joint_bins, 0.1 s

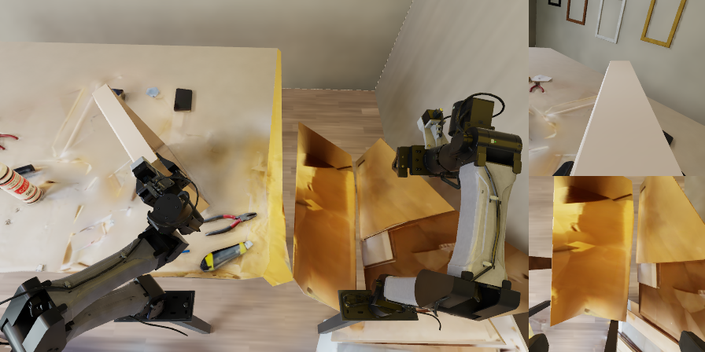R joints -14 78 99 -85 -6 -11, 275 -356 313, 44 2 -90, -2 -100 -3, 92. L joints -45 57 29 41 -82 0, 272 282 319, 79 61 5, 59 -77 23, 57. Camera -121 16 936, 51 -1 -86, -1 -100 1

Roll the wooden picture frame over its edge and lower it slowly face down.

128 128 128 128 128 128 255 129 125 128 123 133 129 43
